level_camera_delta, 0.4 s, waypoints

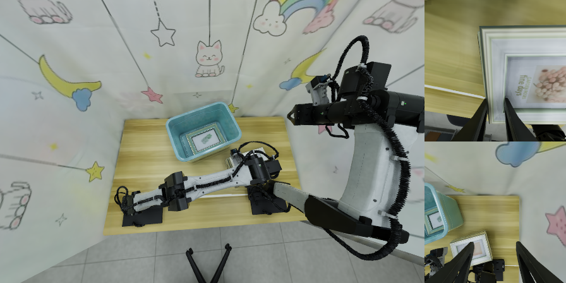R 340 412 251, -2 89 46, 100 0 5, 67. L 150 633 53, 0 100 3, 95 -1 31, 27. Camera 722, 4 94 33, 100 -4 0

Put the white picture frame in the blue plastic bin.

R500500500500500500501 L463405513500498487473
